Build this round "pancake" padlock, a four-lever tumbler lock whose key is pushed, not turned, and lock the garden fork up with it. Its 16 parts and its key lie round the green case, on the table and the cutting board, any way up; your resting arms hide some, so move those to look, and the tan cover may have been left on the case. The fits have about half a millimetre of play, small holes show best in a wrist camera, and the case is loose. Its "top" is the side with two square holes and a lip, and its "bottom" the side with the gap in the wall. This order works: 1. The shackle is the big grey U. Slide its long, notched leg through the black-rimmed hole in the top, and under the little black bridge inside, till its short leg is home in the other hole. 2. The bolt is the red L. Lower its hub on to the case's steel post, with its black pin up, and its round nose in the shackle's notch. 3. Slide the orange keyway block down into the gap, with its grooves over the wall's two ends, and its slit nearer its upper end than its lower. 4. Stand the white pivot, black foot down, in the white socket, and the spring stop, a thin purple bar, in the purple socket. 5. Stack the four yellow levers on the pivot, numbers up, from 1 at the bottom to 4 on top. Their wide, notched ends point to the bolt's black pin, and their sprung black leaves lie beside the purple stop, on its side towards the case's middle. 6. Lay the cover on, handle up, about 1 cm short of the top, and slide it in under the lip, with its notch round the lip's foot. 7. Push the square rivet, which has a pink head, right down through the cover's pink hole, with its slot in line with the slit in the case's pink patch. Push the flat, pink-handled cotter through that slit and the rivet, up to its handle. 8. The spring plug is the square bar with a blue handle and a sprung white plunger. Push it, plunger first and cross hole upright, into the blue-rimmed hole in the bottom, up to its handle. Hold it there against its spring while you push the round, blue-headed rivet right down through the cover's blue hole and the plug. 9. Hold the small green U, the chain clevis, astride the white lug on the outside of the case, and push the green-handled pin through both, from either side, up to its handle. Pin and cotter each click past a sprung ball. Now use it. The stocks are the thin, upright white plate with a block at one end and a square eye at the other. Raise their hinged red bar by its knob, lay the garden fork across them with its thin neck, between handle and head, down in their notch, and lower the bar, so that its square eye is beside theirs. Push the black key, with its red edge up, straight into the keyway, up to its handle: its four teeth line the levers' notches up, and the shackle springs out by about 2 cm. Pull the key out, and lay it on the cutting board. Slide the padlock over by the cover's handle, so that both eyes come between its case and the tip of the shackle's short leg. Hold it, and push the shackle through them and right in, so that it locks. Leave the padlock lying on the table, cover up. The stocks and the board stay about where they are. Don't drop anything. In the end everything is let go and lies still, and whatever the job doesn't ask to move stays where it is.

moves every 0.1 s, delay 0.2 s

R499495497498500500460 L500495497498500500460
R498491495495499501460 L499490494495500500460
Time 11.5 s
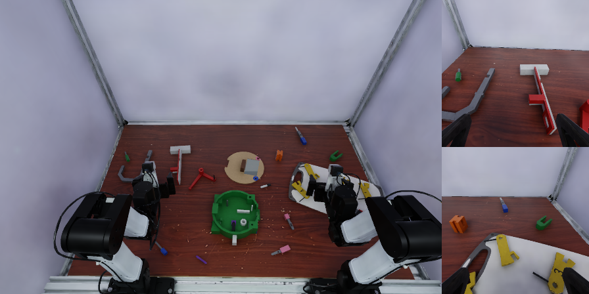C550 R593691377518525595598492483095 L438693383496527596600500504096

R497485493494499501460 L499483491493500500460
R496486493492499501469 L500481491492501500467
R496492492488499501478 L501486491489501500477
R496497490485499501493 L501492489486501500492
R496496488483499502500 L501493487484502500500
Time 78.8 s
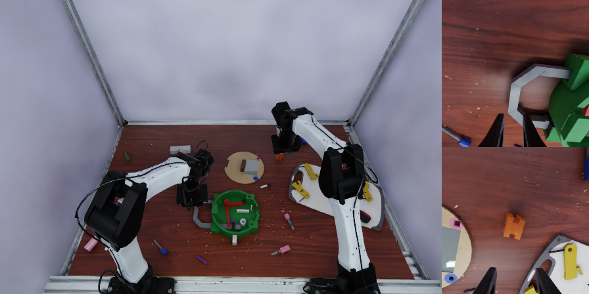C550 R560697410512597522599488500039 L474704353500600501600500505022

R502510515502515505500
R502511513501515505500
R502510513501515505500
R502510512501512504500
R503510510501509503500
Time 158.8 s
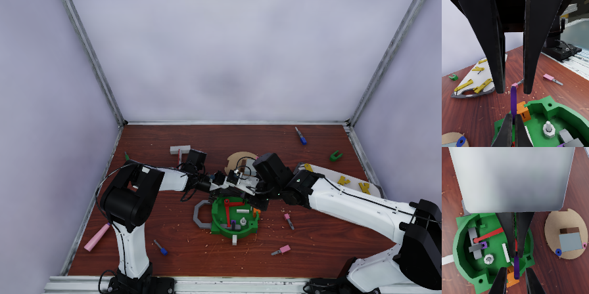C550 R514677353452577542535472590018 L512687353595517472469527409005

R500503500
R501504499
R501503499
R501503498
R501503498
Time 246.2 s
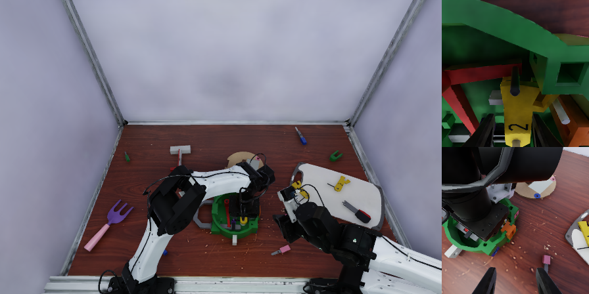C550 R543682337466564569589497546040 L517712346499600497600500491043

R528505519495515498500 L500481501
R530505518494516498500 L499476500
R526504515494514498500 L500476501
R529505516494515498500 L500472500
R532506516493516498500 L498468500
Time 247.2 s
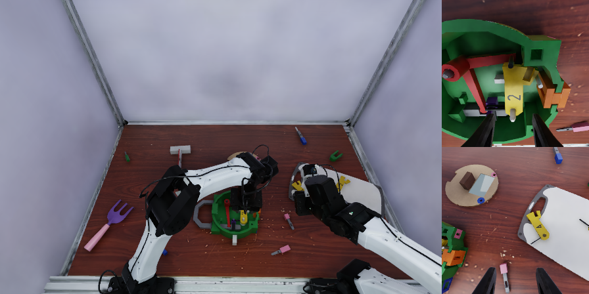C550 R566682355499571570600497504040 L518702346499600496600501491043

R534507509492516500500 L500489501502500497500
R531507507492514500500 L501489501502500497500
R534508506492515501500 L500490501
R535508505491516502500 L500495501
R531508504492514502500
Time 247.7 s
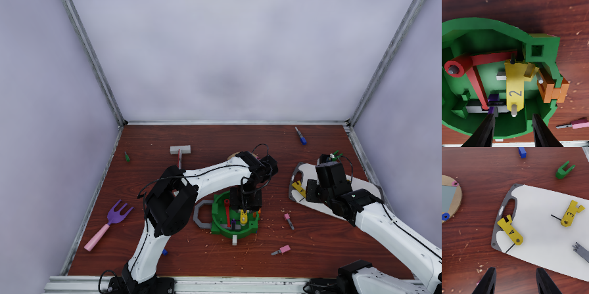C550 R579683361513576564599497484040 L518700346501600498600499491043

R533510504491515502500 L499503500
R534511503490515503500 L499503500
R531511502491514502500 L499503500
R533513502490514503500 L499503499
R533515502489515504500 L499503499
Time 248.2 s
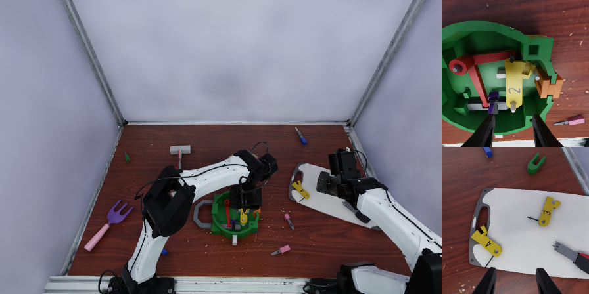C550 R594685366524581554593497462040 L518699347501600498600498491043

R530514501490513504500 L500502499
R529517502488513506500
R528521503487513507500
R524520502488512507500
R518525503487510507500
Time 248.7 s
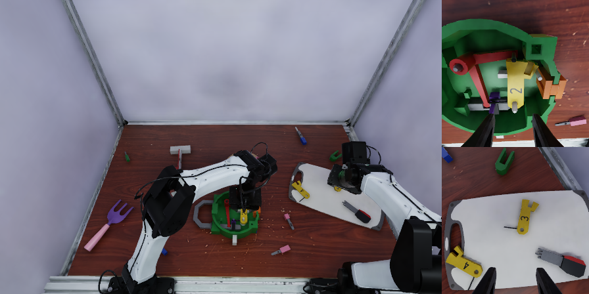C550 R606688370528586541585497447040 L518699346501600498600499492043

R511526502487508508500
R510527504487507508500
R508525501488506507500
R504522497489505507500
R500519495490503506500
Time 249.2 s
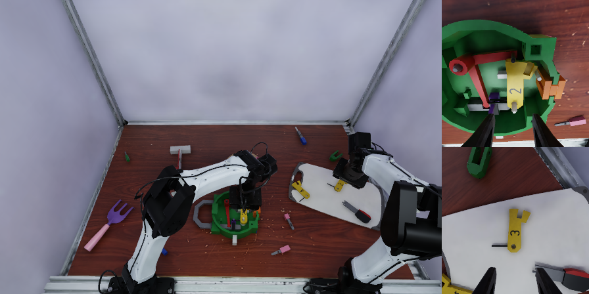C550 R614696376525592529579497439040 L518699346501600498600499492043

R499517494491503505500
R498516493491502504500
R498516492491503504500
R499515492491502504500
R499516492491502504500
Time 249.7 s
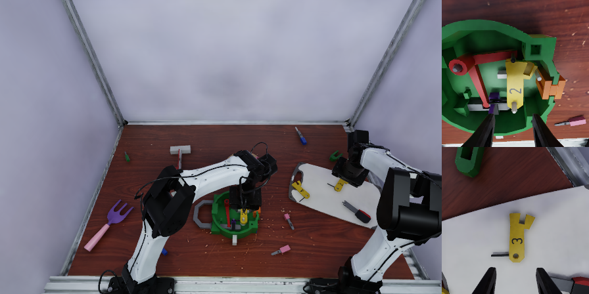C550 R614700379522595524578498437040 L518699346501600498600499492043

R499515490492502504500
R499512489492502503500
R499509487493502502500
R499508487494502502500
R499508487494502502500
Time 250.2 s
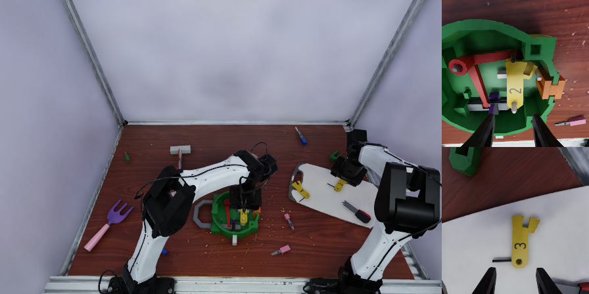C550 R614703380520596521578498437040 L518699346501600498600499492043

R499508487494502502500
R499508488494501501500
R499507491495501501500
R500505494497501501500
R500502496
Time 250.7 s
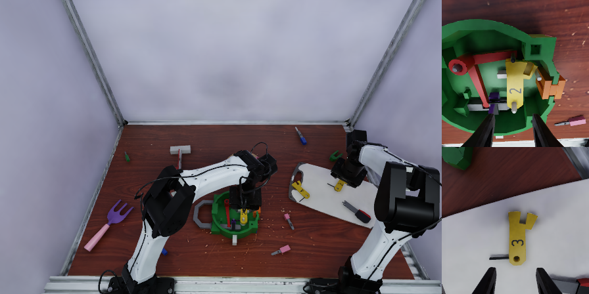C550 R614704378519597517577496436040 L518699346501600498600499492043

hold
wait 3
R501507503500499499500
R503513505
R503514506499499498500
R504516506
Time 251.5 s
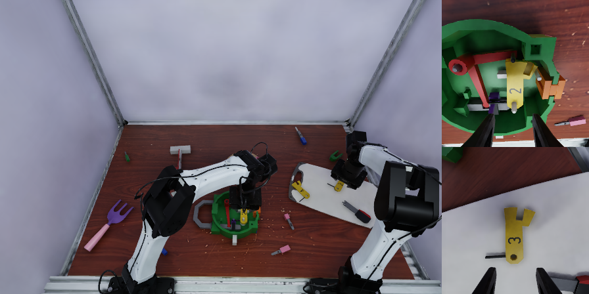C550 R614705378519597516576496436040 L518699346501600498600499492043

R504514506
R505512506
R505509505
R504509504
R504510503
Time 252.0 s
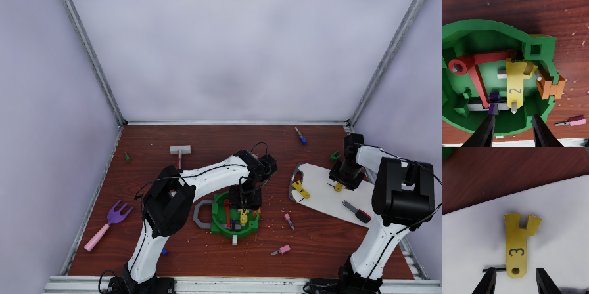C550 R614710379518597515576495436040 L518699346501600498600499492043

R504512503
R504513502
R504510502
R504506501
R504504501
